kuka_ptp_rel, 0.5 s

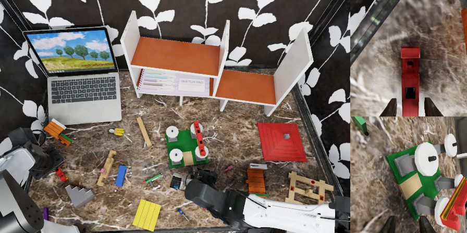R joints 67 84 34 -3 33 -24, 213 -39 68, 70 26 -67, 71 -28 64, 31. L joints 32 96 51 -31 -3 -9, 270 484 23, 19 16 -97, 67 -75 0, 35. Camera 22 40 818, 49 -2 -87, -3 -100 1

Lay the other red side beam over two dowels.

R: PTP_REL {A1 0.00, A2 0.00, A3 0.00, A4 0.17, A5 0.03, A6 0.00}
R: GRIP(31.0)
L: PTP_REL {A1 0.01, A2 0.27, A3 -0.12, A4 0.43, A5 0.00, A6 0.01}
L: GRIP(33.7)
